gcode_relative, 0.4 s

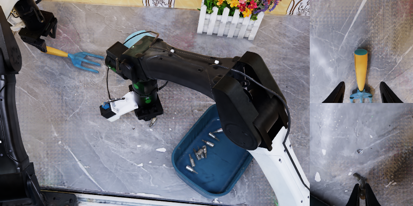R 260 57 44, -2 -1 -100, 93 37 -2, 9. L 492 403 59, 11 -3 -99, 97 -23 11, 55. Camera -118 -4 726, 52 5 -85, 9 -100 -1

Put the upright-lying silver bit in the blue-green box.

T1 G91 G1 X-17.7 Y-43.3 Z21.3 A2.7 B1.7 C0.4 S0.0
T2 G91 G1 X0.0 Y0.0 Z0.0 A0.0 B0.0 C0.0 S56.3
